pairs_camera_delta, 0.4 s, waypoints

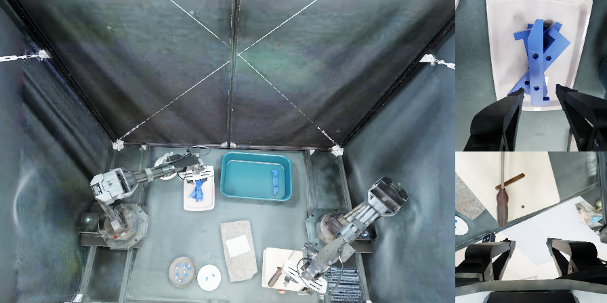R 236 494 939, -20 70 69, 87 45 -21, 45. L -138 144 1220, -2 46 89, 99 -12 8, 35. Camera 1258, 2 -45 -89

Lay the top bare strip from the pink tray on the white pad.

R: position x=+0 y=+0 z=+0 grip=+1 | L: position x=-4 y=+17 z=+37 rotation rx=+0.0 ry=+0.2 rz=+0.4 grip=-1
